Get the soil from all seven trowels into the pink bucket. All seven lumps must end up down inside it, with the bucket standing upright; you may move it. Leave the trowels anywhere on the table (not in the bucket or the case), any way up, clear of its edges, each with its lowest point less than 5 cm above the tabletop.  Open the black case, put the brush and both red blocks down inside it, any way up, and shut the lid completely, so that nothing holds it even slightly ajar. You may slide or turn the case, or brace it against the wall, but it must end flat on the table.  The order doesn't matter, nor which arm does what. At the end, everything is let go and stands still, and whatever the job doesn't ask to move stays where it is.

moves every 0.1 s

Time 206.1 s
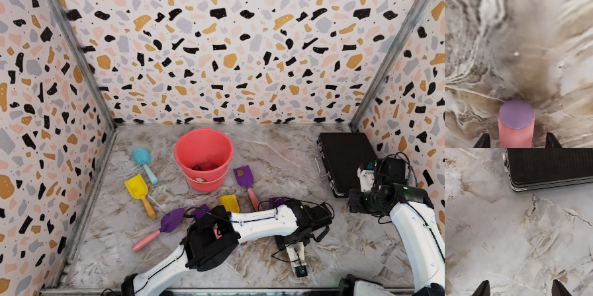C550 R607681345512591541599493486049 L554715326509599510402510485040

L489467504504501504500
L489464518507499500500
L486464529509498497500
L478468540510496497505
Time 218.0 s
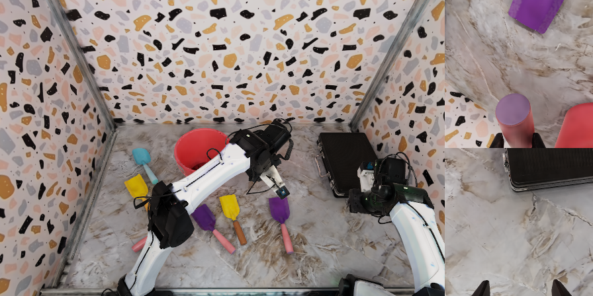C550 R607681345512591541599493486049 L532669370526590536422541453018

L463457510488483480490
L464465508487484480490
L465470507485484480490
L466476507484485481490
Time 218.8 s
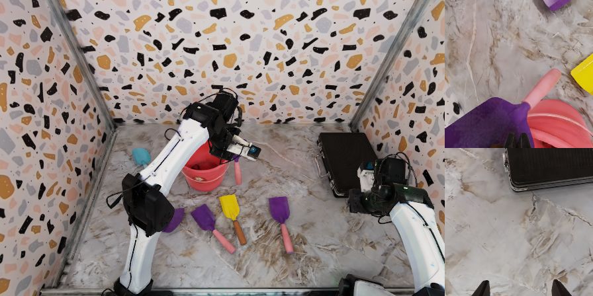C550 R607681345512591541599493486049 L509662382541588522460540418000

L500500500500500500500
L500500500500500500500
L506501496
hold
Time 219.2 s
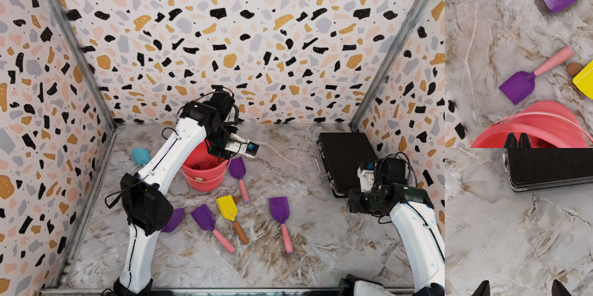C550 R607681345512591541599493486049 L509661382542588521462539416000

L497500503
L497500503
L497499503
L499507500496494500500
L502514497493487502500
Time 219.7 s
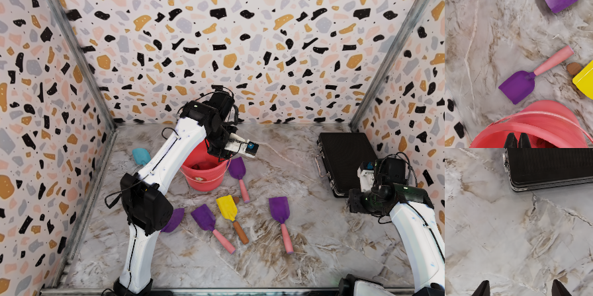C550 R607681345512591541599493486049 L509661382542588522463538416000

L506523492489481504514
L509532488486478505507
L512539483485477506513
L511541483485475507507
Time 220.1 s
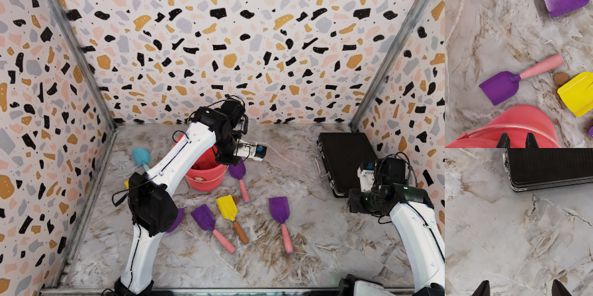C550 R607681345512591541599493486049 L511668379534592519477528407010

L509540485486473508523
L509539486487473508518
L507540485488472508520
L505541484488472508511
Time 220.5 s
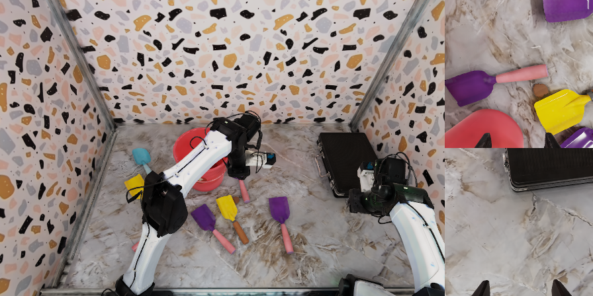C550 R607681345512591541599493486049 L516681373520597514502514401040

L502541485489472509507
L501541488490473509500
L496540490490474509500
L492537492491476508500
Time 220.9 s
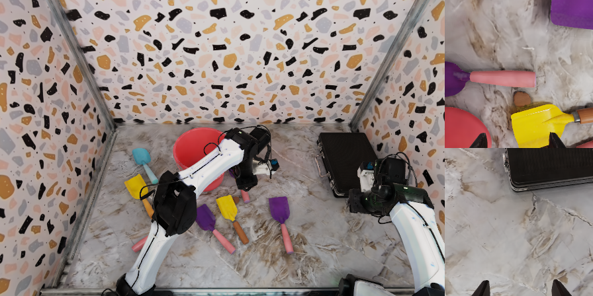C550 R607681345512591541599493486049 L518692370510599509525506403044

L490531494493480507500
L492520495495486505500
L492517496496490504500
L492516497496492504500
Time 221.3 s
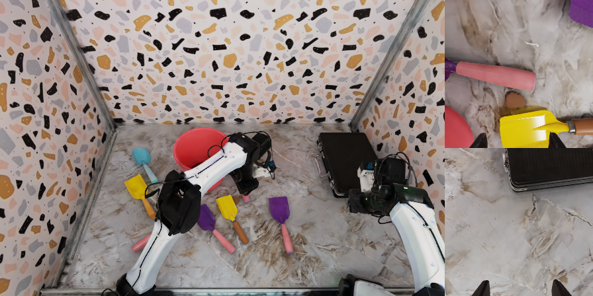C550 R607681345512591541599493486049 L517698369505600506538504408044

L492517497496494504500
L492518497496495504500
L492517497496495504500
L492516497496495504500
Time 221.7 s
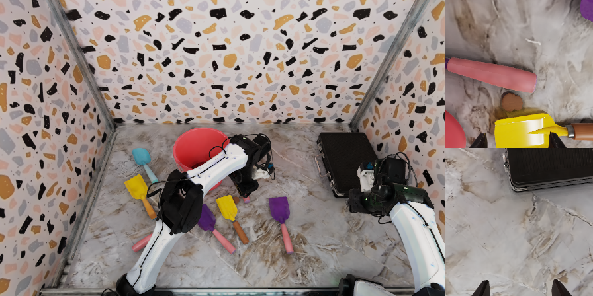C550 R607681345512591541599493486049 L516701369502600504542503409044

L492516498496495503500
L492514498496496503500
L493511498497497503500
L493509499497498502500
